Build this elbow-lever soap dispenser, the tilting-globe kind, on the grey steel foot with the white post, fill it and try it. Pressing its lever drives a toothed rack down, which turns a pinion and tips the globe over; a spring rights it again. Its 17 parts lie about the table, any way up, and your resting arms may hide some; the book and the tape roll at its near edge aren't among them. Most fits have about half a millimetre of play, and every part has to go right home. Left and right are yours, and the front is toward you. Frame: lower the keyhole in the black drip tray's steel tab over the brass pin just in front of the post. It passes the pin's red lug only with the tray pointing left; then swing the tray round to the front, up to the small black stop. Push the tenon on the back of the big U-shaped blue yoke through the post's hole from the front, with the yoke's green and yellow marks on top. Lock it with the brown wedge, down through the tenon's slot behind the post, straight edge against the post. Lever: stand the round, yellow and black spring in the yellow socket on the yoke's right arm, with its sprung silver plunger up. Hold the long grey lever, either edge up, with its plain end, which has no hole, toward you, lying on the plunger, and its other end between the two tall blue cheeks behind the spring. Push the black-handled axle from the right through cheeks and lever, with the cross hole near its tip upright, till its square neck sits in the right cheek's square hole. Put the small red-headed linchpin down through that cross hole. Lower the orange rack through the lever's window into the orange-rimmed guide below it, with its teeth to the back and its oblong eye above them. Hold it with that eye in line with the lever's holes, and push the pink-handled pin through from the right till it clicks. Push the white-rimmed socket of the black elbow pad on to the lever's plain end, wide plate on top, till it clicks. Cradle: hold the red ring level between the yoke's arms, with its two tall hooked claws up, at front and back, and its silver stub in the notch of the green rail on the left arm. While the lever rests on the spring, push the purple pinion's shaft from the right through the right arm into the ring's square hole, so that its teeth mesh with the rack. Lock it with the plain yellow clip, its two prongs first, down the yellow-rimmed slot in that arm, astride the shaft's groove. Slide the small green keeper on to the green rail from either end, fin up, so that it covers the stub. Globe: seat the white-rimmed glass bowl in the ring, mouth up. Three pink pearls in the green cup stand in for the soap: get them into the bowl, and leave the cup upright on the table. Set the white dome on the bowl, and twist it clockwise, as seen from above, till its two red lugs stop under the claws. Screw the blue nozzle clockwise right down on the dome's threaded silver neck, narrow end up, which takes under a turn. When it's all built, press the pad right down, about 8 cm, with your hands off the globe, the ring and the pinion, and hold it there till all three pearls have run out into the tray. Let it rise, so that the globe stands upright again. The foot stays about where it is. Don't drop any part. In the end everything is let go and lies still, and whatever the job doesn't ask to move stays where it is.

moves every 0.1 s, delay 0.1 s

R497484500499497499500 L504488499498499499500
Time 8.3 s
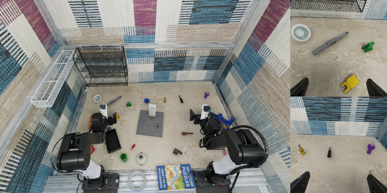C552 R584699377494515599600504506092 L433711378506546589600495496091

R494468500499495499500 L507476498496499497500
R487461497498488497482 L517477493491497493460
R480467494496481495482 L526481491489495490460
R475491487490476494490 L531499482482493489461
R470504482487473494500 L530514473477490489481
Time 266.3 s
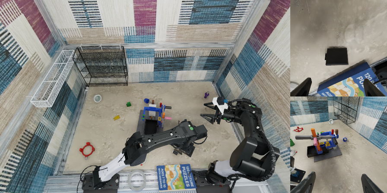C552 R577668357416527547549500587073 L545710314501600500583499444082

L500495501
L501495500
L502495500
L501497500
L501498500
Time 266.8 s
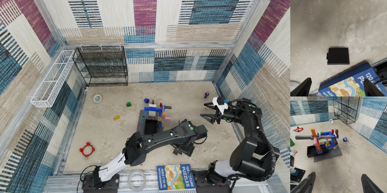C552 R577668357416527547549500587073 L545710314501600501583500444082

hold
hold
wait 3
L500508499500498499500
L501516499500497499500
L500523499500495499500
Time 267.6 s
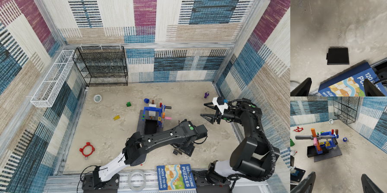C552 R577668357416527547549500587073 L545712314500600501584500445082

L502520499500495498500
L504512500501495496500
L505503500501497496500
L504498500501498496500
L503498500501499496500
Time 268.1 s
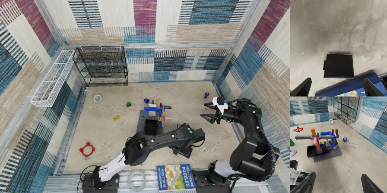C552 R577668357416527547549500587073 L545719314499600501586501448082

L502502500501499497500
L500504499
hold
L501499500
L501500500
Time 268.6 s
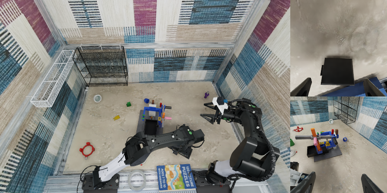C552 R577668357416527547549500587073 L545722314500600501586500449082

L500502500
L500503500
hold
hold
L499498499
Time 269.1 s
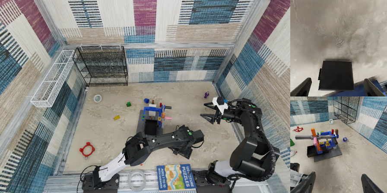C552 R577668357416527547549500587073 L546724314501600501586500449082

L498498499
L498497499
L500494500
L502492500
L502494500
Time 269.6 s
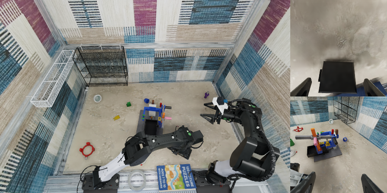C552 R577668357416527547549500587073 L545724314501600501586500449082

L501498500
hold
hold
hold
L499501500500500501460
L499501500500500501460
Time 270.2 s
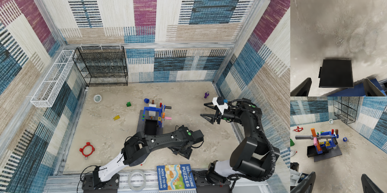C552 R577668357416527547549500587073 L546723314502600502586499449073

L499501500500500501460
L499501500500500501460
L500501500500500500460
L500501500500500500460
hold
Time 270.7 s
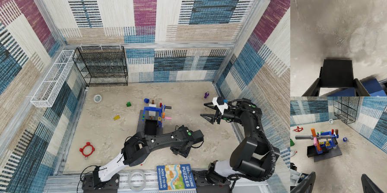C552 R577668357416527547549500587073 L546723314502600502586499449051

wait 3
L500494501
L501486501
L501478501
L502473501
L496462500499501499490
L490452499498502498490
L484439498498503495490
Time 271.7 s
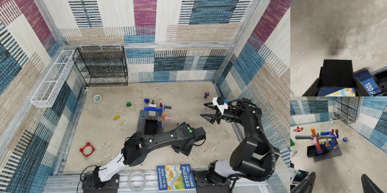C552 R577668357416527547549500587073 L546715314503600502586498449051

L480426498497505491490
L476419496497507488490
L474419497496508485490
L473432499496511484490
L474444499495515482490
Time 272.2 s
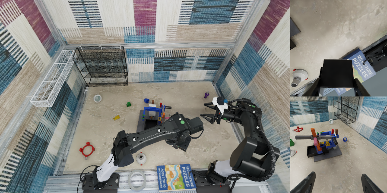C552 R577668357416527547549500587073 L538685313517598501582486444051

L478461500495518482490
L485472500496520481490
L494478502498521478490
L499481502499521476490
L502481503501521474490
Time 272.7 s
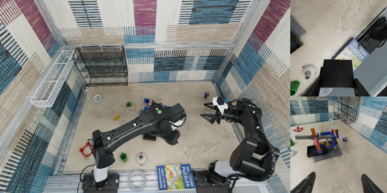C552 R577668357416527547549500587073 L528674314532594492568471433051

L503481504503521473490
L504482504506521472490
L504483504507521472490
L504483504509521471490
L504483505510521471490
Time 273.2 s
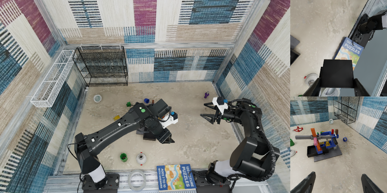C552 R577668357416527547549500587073 L523672315551585486546459421051

L503484505512521471490
L503484504513520471490
L502485503515520470490
L501484503516520470490
L499485504518519470490
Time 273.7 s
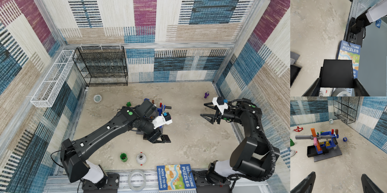C552 R577668357416527547549500587073 L518672316567572483521460411051

L499486505519519470490
L501491509517517473490
L504493512516515477490
L506495514514512480490
L506494509511510484490
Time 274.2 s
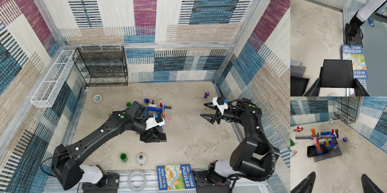C552 R577668357416527547549500587073 L514674319579559483500471404051

L507495508507508487490
L507494508505507489490
L507497509503506490490
L507501510502505492490
L507502510502504493490
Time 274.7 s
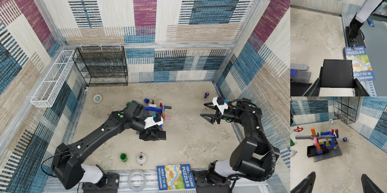C552 R577668357416527547549500587073 L515675322582554483494477403051

L506502509502504493490
L506500508502504493490
L505499505501504493490
L505498504501504493490
L505497503501504493490
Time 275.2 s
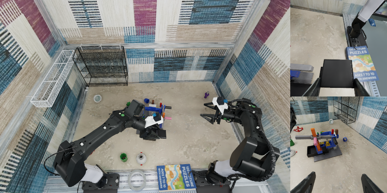C552 R577668357416527547549500587073 L515676324582554483494478403051

L505498503501504494490
L505498502500504494490
L504499501500503495490
L503498500500503496490
L502497499500502497490
